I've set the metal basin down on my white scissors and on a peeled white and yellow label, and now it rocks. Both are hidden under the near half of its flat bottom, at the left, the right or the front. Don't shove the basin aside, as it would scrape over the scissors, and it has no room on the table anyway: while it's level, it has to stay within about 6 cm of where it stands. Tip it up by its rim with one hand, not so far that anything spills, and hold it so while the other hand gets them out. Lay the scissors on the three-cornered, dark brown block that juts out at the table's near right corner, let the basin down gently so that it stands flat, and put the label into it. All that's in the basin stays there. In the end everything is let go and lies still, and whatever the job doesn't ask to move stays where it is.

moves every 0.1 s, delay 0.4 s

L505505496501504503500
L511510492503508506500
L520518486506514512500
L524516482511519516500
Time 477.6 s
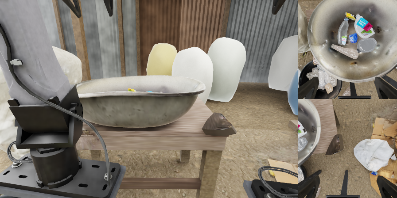C520 R585482353505589544599503484092 L460480374509587548599499484092

L527517481515523520494
L526518483517523521494
L526521486518524522494
L525521488518523523500
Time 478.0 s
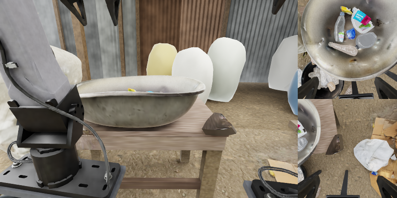C520 R585482353505589544599503484092 L465487370508589544596504474092

L526520489519522522495
L527519489519522522500
L526519489519521521495
L525519489519520520500
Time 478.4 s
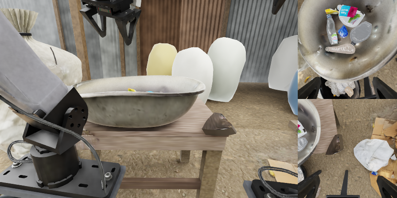C520 R585482353505589544599503484092 L476496361506587549584523450086

L526520489519519519500
L527521489518519518500
L525525493517517517494
L522528496516516515494
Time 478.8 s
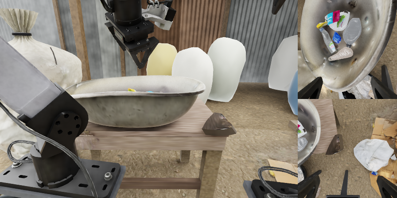C520 R585482353505589544599503484092 L489508352503581559550550429079

L513527504514512511494
L508523510512510508500
L505511511509506504500
L505501509507504502500
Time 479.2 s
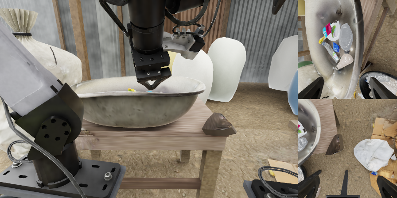C520 R585482353505589544599503484092 L499519345503574567517566427075

L504495508506501500500
L500496506505500501500
L498497505504500502500
L497498505504500502500
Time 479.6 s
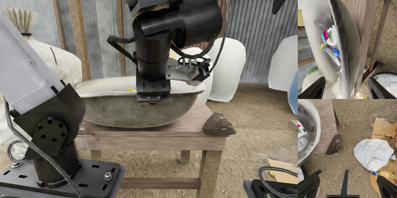C520 R585482353505589544599503484092 L501528345504570571503571430071

L497498504503499502500
L497499503
L498499502
hold
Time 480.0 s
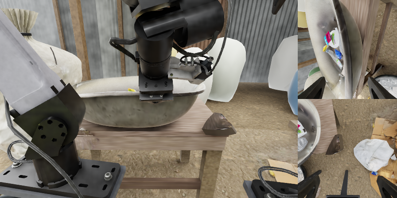C520 R585482353505589544599503484092 L502527346506568573503573432071

hold
hold
hold
L500505504503500500491
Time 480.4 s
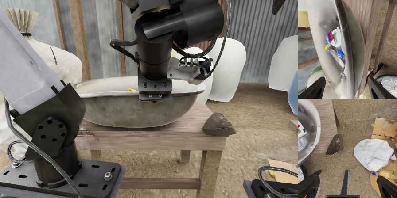C520 R585482353505589544599503484092 L501527347505566575502575434071

L501509509506500500491
L501514514509500499482
L504514517511501498482
L507510517512501496482
L510507517513502495486
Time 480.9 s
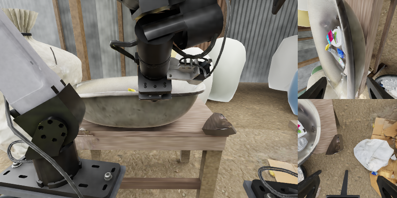C520 R585482353505589544599503484092 L501528348504565576502576435064

L511500512510501495482
L510496508507501495482
L510493505504501495482
L507493503503501496486
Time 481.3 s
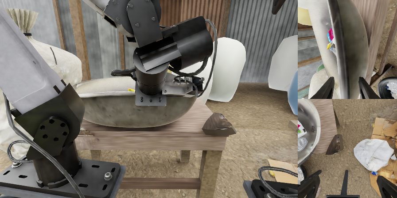C520 R585482353505589544599503484092 L499534352502559581500581441039

L507493503503500496487
L507492503503501497491
L507492503503501497491
R494509500501497500500 L506485506501501496491
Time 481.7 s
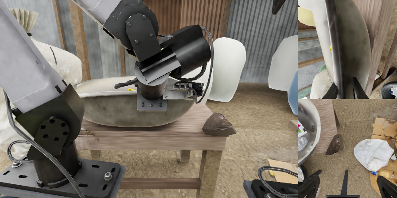C520 R585482353505589544599503484092 L500536354503555583500583445020

R488518501503494500500 L505477509498501496490
R479529501506490500500 L503465513495500495490
R471528504511485500500 L503454516493501495490
R466528507515482500500 L501444520491501494490
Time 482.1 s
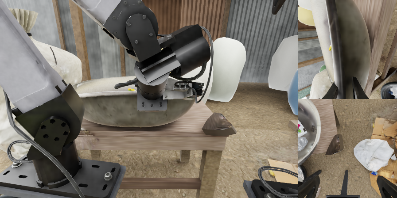C520 R585483353505590544599503484092 L500536354503555583501583445020

R464529512517480500500 L498440522490501494490
R464531514518480500500 L496438524489502495490
R463530516518479500500 L494439525488503495490
R464529517519479501500 L493441526488503496490
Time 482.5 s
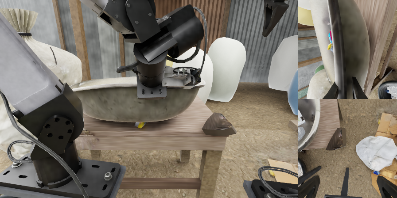C520 R580495351501591541599504489092 L500531357504560580504580440019

R464528518519479501500 L494444527488503496490
R463528517520479501500 L495448527489503496490
R462527517520479501500 L494450526490503495490
R462527518520479502500 L495453523491503495490
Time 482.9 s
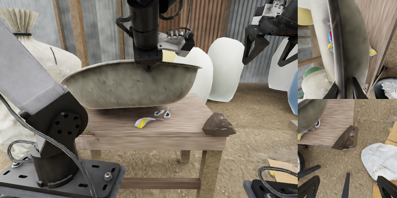C520 R568513350490587548599506510092 L498514366508572569510568428018

R462526519520480502500 L496455522491503494490
R464522519520481503500 L497458520492503494490
R465520519519482503500 L498460519493503494490
R471513519518484503500 L498463516494503493490
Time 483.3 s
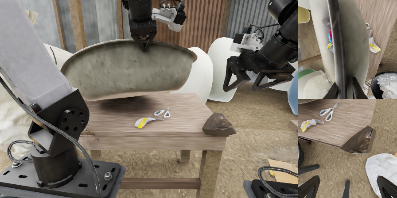C520 R557530350479583552596506529092 L494501377509581558512557419018

R474507518517486503500 L499464515495502493490
R482495518515490502500 L499465515495502493490
R487488516513493502500 L500465515495502493490
R491485513511495502500 L499467513496502492490
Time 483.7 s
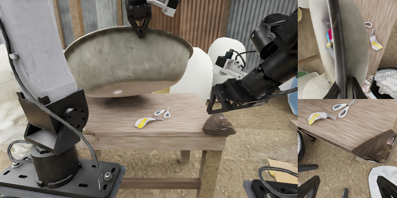C520 R548543350469578554590505543092 L492493384510586550513548413018

R492488508508495502500 L500470510496502492490
R492491505505495502500 L502475503499502493490
R492493503504495502500 L503481497500503494490
R494494502503496501500 L504485493501503495490
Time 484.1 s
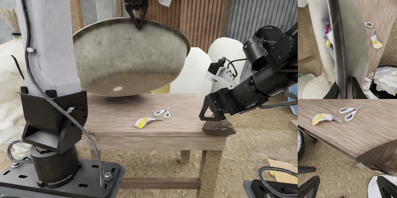C520 R543547353464573558586502551092 L490486393512590542515540409018

R496495502502498501500 L504484494502503495490
R498497501 L505483497504503495490
R499498501 L505483498504503494490
R500498501 L506484499504502494490
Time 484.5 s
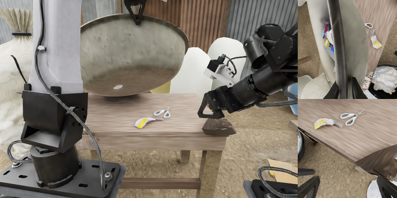C520 R542545354462570560585501553092 L489483396514592537516535408017

L506485501505501495490
L506487503505501496490
L505490505505500497490
L504491505505500498490
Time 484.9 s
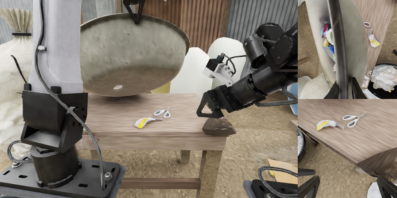C520 R541545354460569560584501555092 L488482394514592536515534407017

L503492506505500498490
L502493506505499499490
L501493506505499499490
L501493506505499499490
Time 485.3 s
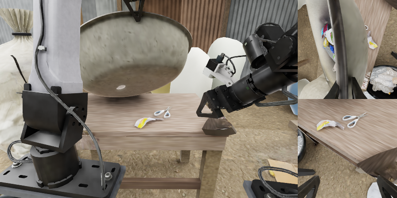C520 R541545354460569560584501555092 L489481393518592535515533407017

L501493506505499499490
L501494506505500499490
L500494505504500500490
L500494505504500500490
L500495504504500500490
L499495503503500500490
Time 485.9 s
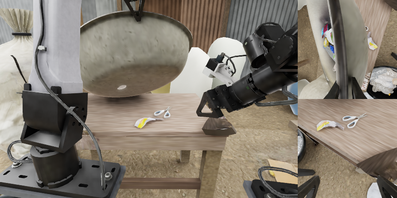C520 R541545354460569560584501555092 L489480393518592535516533407017

L499496502
L499496501
L499497500
L499497501
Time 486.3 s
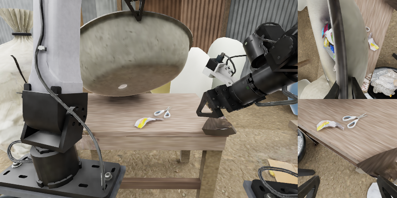C520 R541545354460569560584501555092 L490480394519591537516534407017

L499497501
L499497501
L499497501
L499497501
L499497501
L500497500
L500498501
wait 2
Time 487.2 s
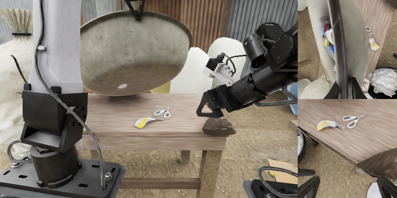C520 R541545354460569560584501555092 L490480394518591538516535408017

L501500502
hold
hold
hold
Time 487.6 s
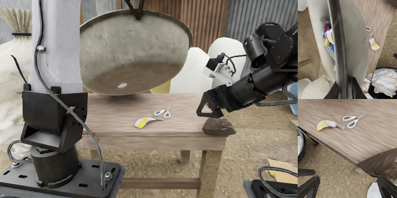C520 R541545354460569560584501555092 L489479394518591538516536408017

hold
hold
hold
hold
hold
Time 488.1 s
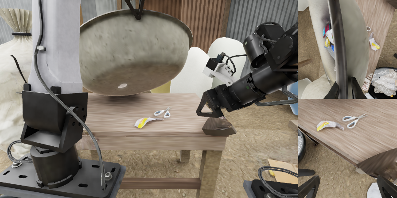C520 R541544354460569560584501555092 L489479394518591538516536408017

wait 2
R495504507501505500500
R489508514501510500500
R481515527502519500500
R480520538503528500500
R479519549506536501500
R480511561511543501500
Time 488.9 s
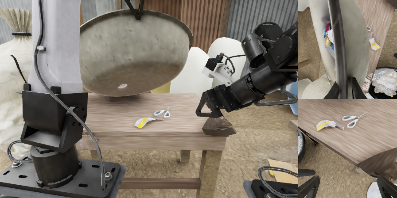C520 R540545354461570560584500554092 L489479394518591538516536408017

R479504567515547502500
R480504564515548502500
R483507557513548502500
R487513550510548501500
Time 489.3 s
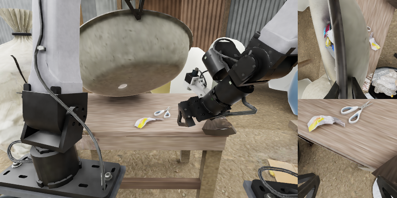C520 R529556360475576560592499540092 L489479394518591538516536408017

R493519539506545499495
R498525529502542496495
R507527515499534494500
R512527505497528492500
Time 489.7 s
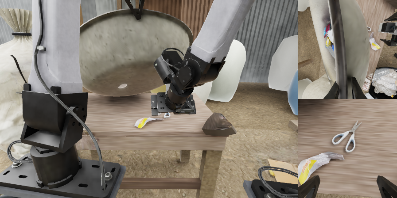C520 R514557381500567574600499501092 L489479394519590538516536408017

R520525493495519491500
R522522488495512491500
R522520486495507491500
R518518488496505491500
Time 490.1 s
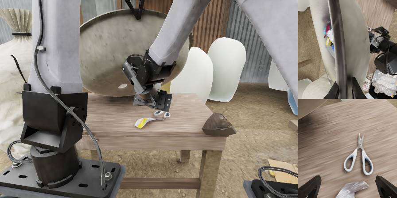C520 R504559396522563574594506466088 L489479394519590538516536408017

R516517490496503491500
R515517491496503492500
R512515492497502493500
R509511494498501495500
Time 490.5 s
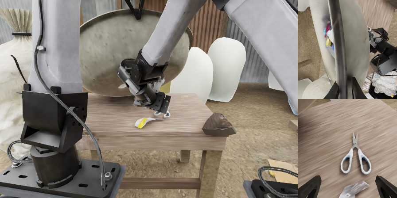C520 R506560396530564571590506457088 L489479394519590538516536408017

R505505497499500497500
R503503498
R502503498
R502503498
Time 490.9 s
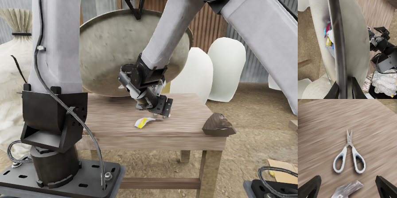C520 R509564394536563569589500454088 L489479394519590538516536408017

R501503498
R501502499
hold
hold
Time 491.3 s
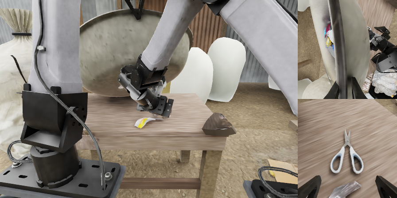C520 R509564394537563568589498454088 L489479394519590539516536408017

hold
R499499501
R499499501
hold
